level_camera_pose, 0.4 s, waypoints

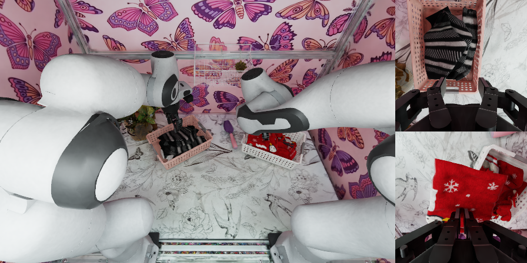R 290 667 529, 37 93 -3, 7 0 100, 5. L -106 644 574, 0 100 0, 57 0 -82, 50. Camera 890, 0 77 64, 100 0 0
R572667382537593497507500600005 L473661393500600500557500418050

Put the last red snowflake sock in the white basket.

R589680404537593498506500600000
